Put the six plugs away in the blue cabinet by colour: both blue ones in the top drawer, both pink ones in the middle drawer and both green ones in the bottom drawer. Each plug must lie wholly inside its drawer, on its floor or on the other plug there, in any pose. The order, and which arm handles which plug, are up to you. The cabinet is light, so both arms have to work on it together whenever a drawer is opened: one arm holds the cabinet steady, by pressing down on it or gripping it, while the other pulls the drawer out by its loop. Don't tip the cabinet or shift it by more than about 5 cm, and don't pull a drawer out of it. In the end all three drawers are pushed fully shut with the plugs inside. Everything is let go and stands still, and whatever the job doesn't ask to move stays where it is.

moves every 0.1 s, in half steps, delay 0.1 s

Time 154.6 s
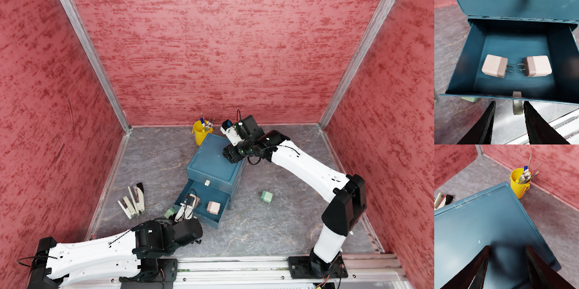C550 R513665378459576550576499565054 L479694322523571566594499467042

R519558472481500485500 L558480577528512488500
R519558472481500485500 L554476576539510482500
R519558472481500485500 L548474578544506479500
R519558473481500485500 L546464578547502476500
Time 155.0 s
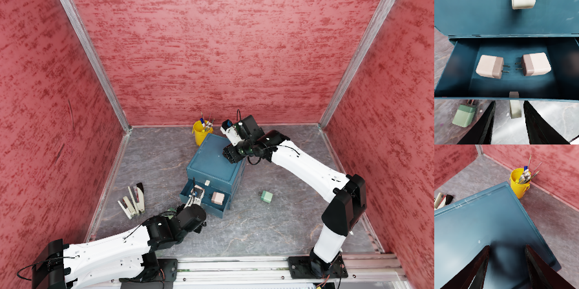C550 R513665378459576550576499565054 L484697332527566570593502462042

R519558473481500485500 L540458563539500478500
R519558472481500485500 L534454559534498480500
R519558472481500485500 L529452556530496481500
R519558472481500485500 L524458553527496484500
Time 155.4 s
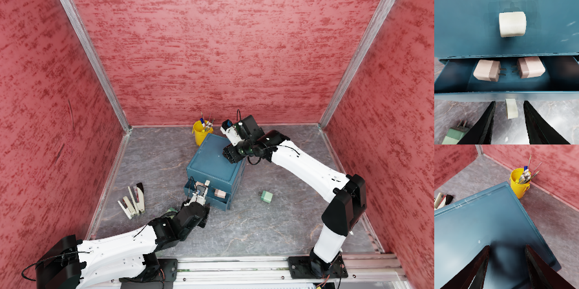C550 R513665378459576550576499565054 L488696339532555577592502460042

R519558472481500485500 L520466546525496484500
R519558472481500485500 L516468539521496486500
R519558472481500485500 L515468535519496486500
R519558473481500485500 L512468534517496489500
